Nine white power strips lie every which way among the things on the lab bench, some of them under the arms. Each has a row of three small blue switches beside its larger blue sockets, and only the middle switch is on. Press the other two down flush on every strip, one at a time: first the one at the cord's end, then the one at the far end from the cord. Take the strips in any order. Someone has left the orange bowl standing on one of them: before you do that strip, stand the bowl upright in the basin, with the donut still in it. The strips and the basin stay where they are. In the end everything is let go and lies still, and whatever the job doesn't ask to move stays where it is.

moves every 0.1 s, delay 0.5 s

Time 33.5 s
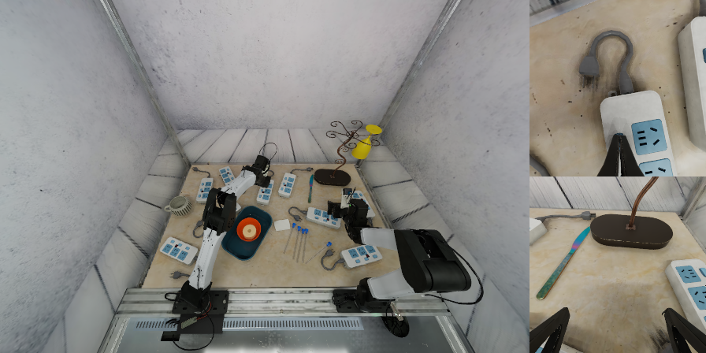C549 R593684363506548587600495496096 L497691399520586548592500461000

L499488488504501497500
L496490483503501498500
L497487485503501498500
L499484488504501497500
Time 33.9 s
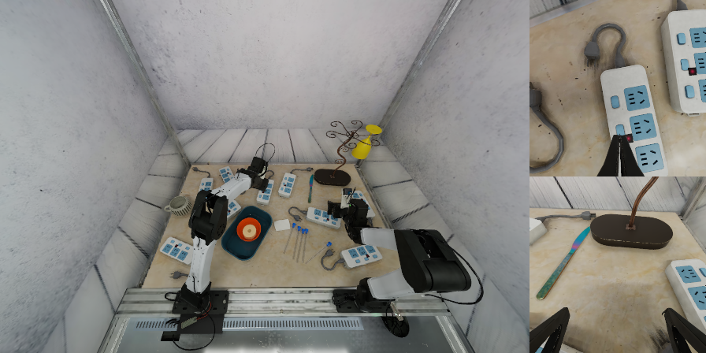C549 R593684363506548587600495496096 L494685389521584549592500460000

L500484491504501497500
L500487492503501498500
L500490492502500498500
L499493491
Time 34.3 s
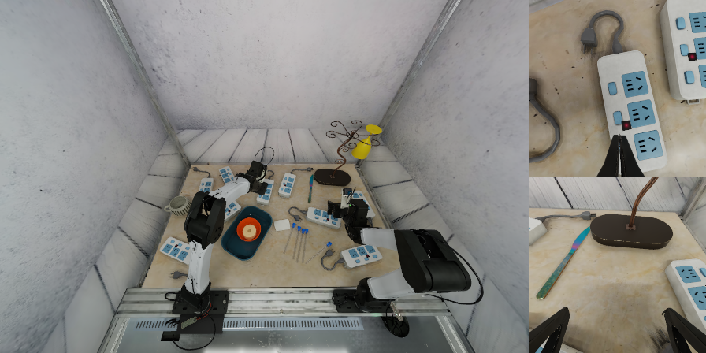C549 R593684363506548587600495496096 L493686385521585549592500460000

L499493491
L499489493
L500486496503500498500
L501484497503500498500
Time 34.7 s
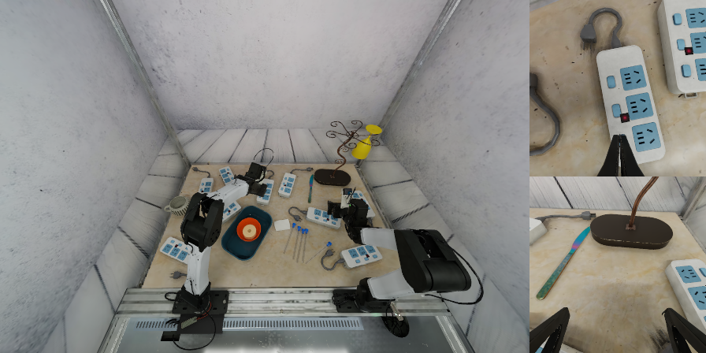C549 R593684363506548587600495496096 L493686383522584550591500460000

L501485497503500498500
L501486497502500498500
L500485497502500498500
L500487497
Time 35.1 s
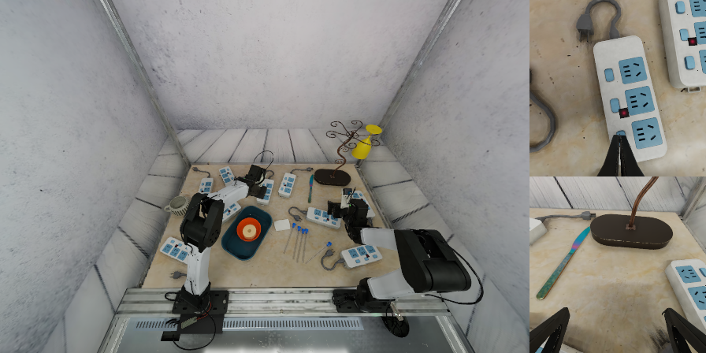C549 R593684363506548587600495496096 L492688381521585549591500459000

L500493497
L499500498
L500505498
L500505499
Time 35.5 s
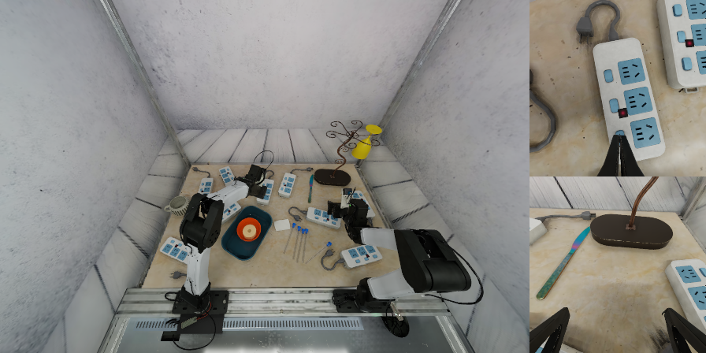C549 R593684363506548587600495496096 L493687381522584550591500459000

L500504499
L500503499
L500504499
L500504499
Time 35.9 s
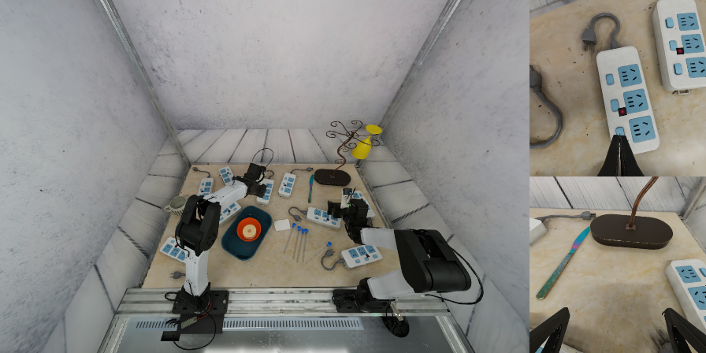C549 R593684363506548587600495496096 L492683381523583552591500459000

L500503499
L500503500
L500503500
L500503500
L500503500
L500503500
L500502500
L500502500
L500502500
L500502500
L501507499499501500500
L501512499498502501500
L500521498496502502500
L499527497495501503500
L499527497495501503500
L499524497496501503500
L498521497496501502500
L498521497496501502500
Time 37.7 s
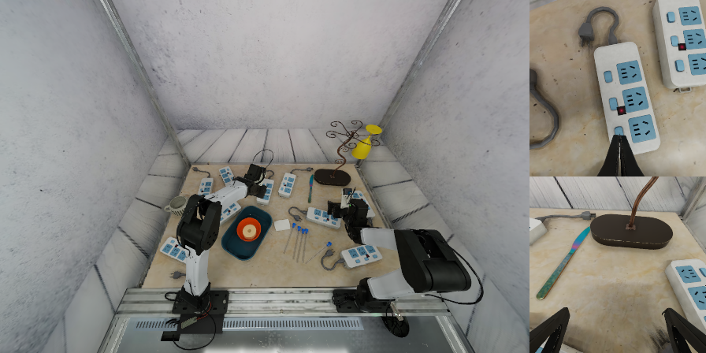C549 R593684363506548587600495496096 L493686380523584550591499459000

L496525493494501503500
L494532487491501505500
L493535485490501505500
L492537482489501506500
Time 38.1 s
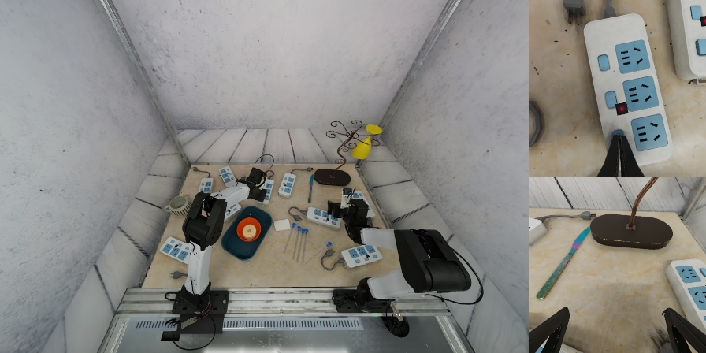C549 R593684363506548587600495496096 L492694379521587544591499459000

L495518490494501503500
L498500498500500501500
L499479500504500499500
L500458502508500497500
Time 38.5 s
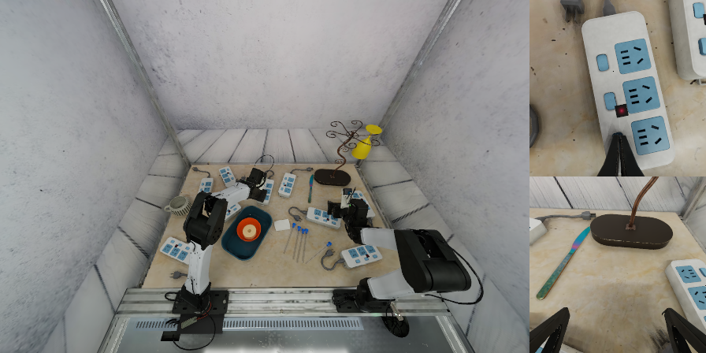C549 R593684363506548587600495496096 L492695379521587544591499459000

L492452507509498497500
L485448512510496497500
L475454518510494498500
L465462524509492498500
L462466526509492498500
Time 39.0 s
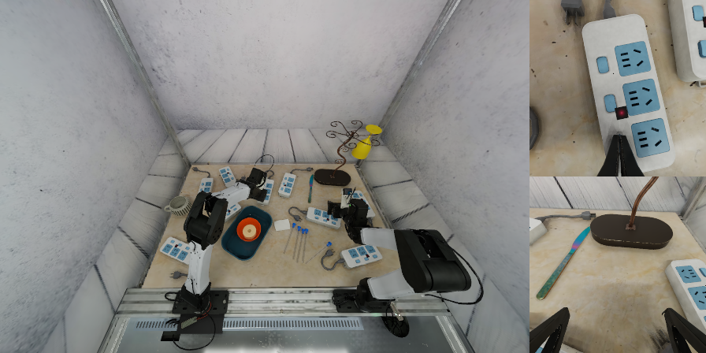C549 R593684363506548587600495496096 L493695380521587545591499459000

L462465529511492498500
L464464530512492498500
L466462533514493498500
L464464536515493498500
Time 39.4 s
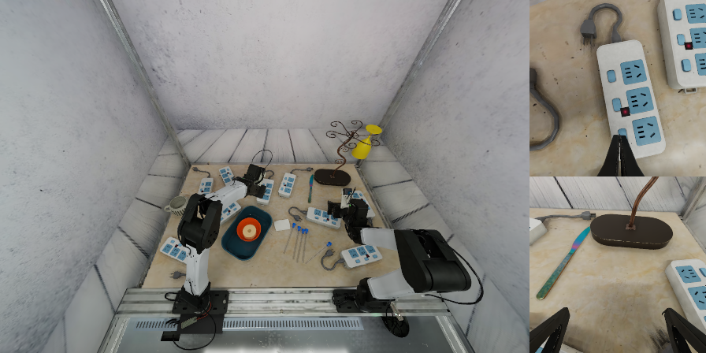C549 R593684363506548587600495496096 L490686382522584550592499461000

L462469537515493498500
L462474536514493499500
L462481536513493499500
L464489535512493499500
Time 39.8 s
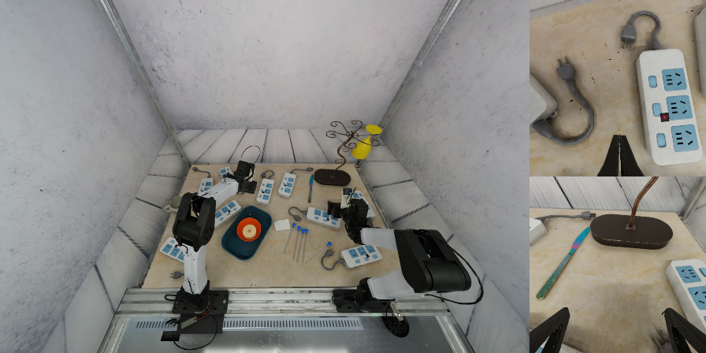C549 R593684363506548587600495496096 L478685388517582554596499470000

L467496532511494499500
L475495526509496500500
L481494524510497500500
L485492522510497500500
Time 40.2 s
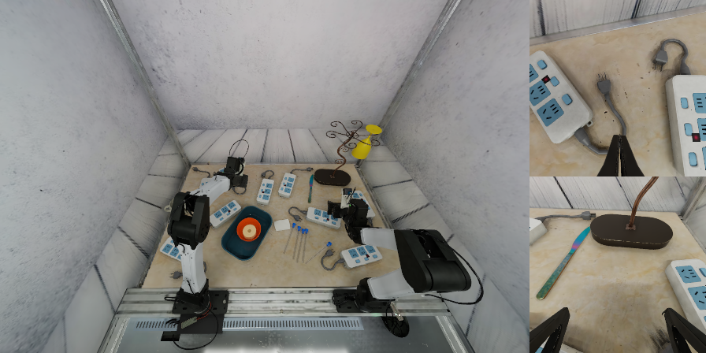C549 R593684363506548587600495496096 L466680396513577563598499480000

L485493521510497500500
L485495518508497500500
L485496516507497500500
L488495513506498500500
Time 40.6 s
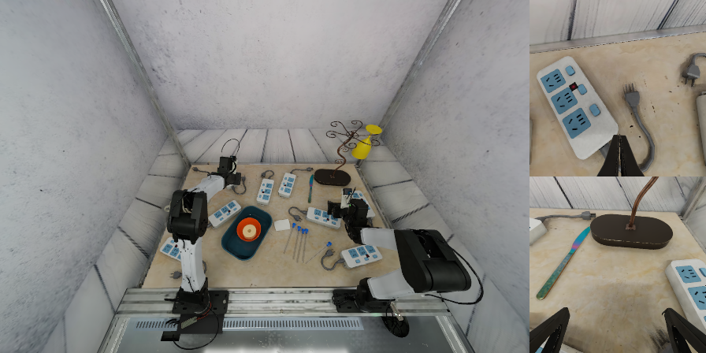C549 R593684363506548587600495496096 L456683402509574567599499487000

L490495512506498500500
L491496511506498500500
L491498511506498500500
L490501510505497500500
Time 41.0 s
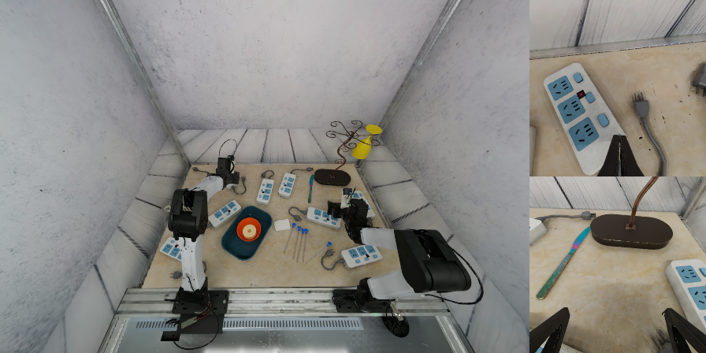C549 R593684363506548587600495496096 L453684406508571570599499489000

L490501508505497500500
L491500506504497500500
L492498504503498501500
L492497504503498501500
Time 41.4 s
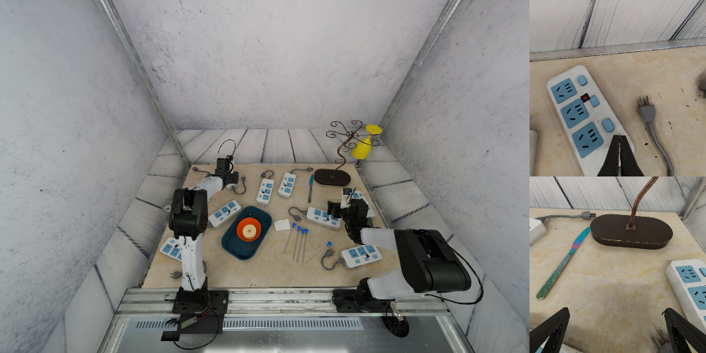C549 R593684363506548587600495496096 L452685408508569572600499490000

L492497504503498501500
L492497504503498501500
L493498503
L495499502
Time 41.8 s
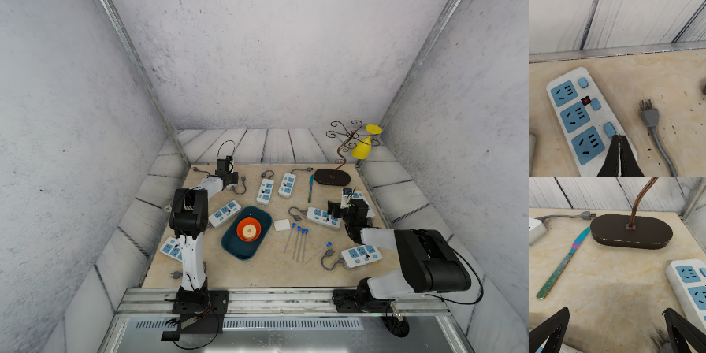C549 R593684363506548587600495496096 L451686409507568573600499491000

L497500501
hold
hold
hold
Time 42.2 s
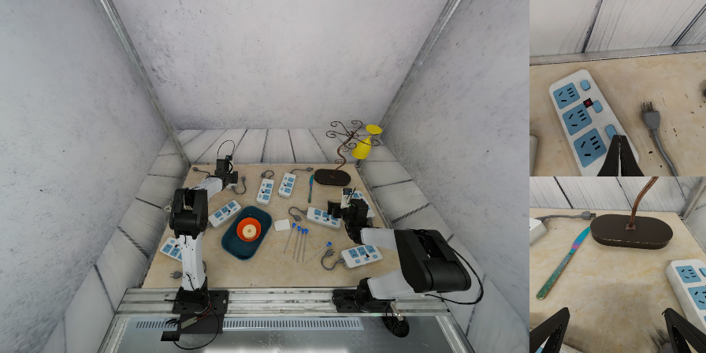C549 R593684363506548587600495496096 L451686410507566575600499491000

L497505504501497500500
L494508508502495500500
L495515507501495500500
L496517505500496499500
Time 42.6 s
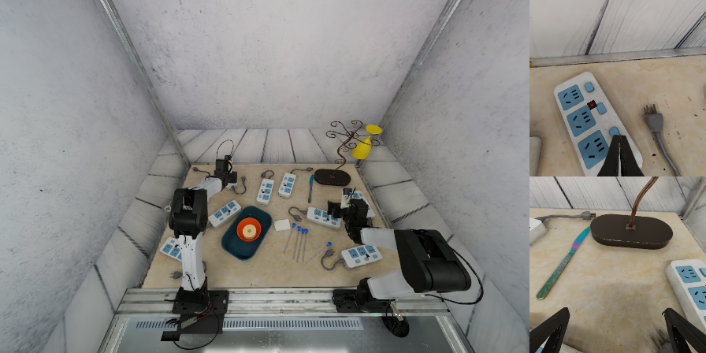C549 R593684363506548587600495496096 L450685410506565576600499492000

L498516502499498499500
L499515501498499499500
L499518499497499499500
L499521498496499499500
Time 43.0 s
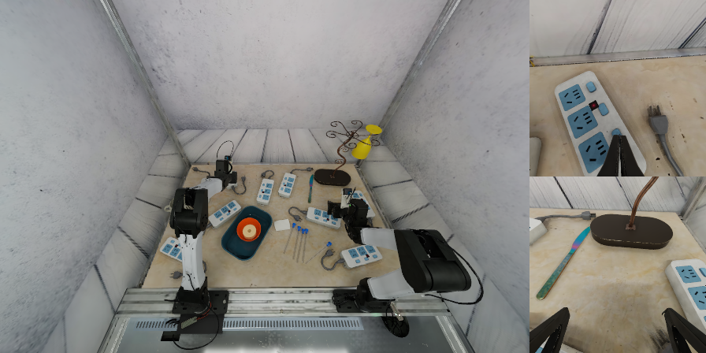C549 R593684363506548587600495496096 L449688411504565576600500494000

L499530491492499500500
L499541483487499500500
L499545478484499500500
L499549475482499500500
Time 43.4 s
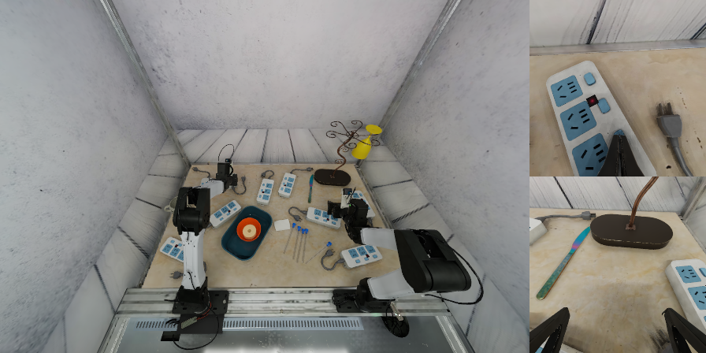C549 R593684363506548587600495496096 L448694411503566575600500496000

L499537479485500500500
L500524484489500500500
L500511489493500500500
L501501493496501500500
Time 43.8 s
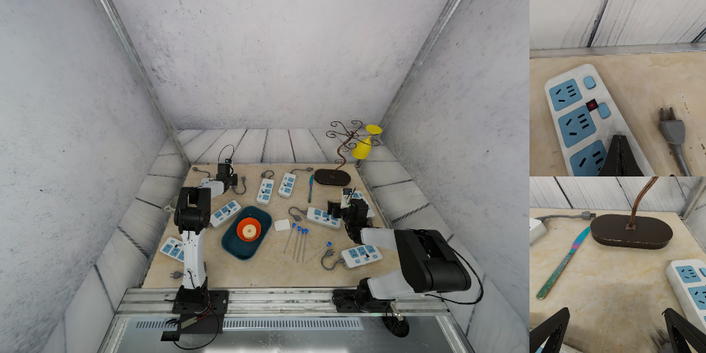C549 R593684363506548587600495496096 L448694413503564577600500497000

L501481495499501500500
L501461497503501499500
L498453506504500499500
L495446517506500499500
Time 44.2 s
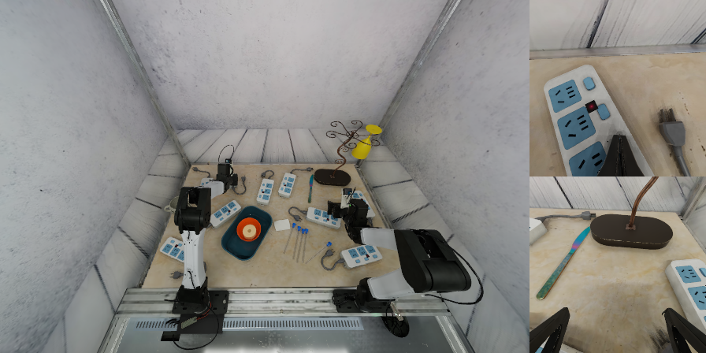C549 R593684363506548587600495496096 L448694413503564577600500497000

L489450530506499499500
L486460534505499499500
L487480530
L491503518496501500500
L495514511493502500500
L498510508494502500500
